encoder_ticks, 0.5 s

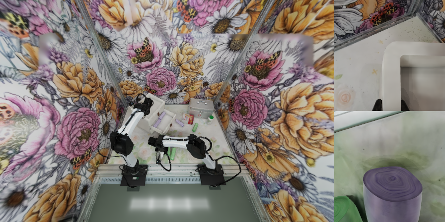R joints 71 126 96 -60 -1 -95, 136 89 26, 0 -1 -100, 25 97 -1, 25. L joints -17 98 97 -69 -44 -71, 388 308 261, 44 59 -68, 85 -51 11, 17. Camera -128 55 901, 65 -1 -76, -1 -100 1
2853,3487,3141,1362,2042,970,25,1854,3163,3150,1260,1546,1243,17

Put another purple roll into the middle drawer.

2733,3263,3126,1272,2042,897,10,1854,3163,3150,1260,1546,1243,3
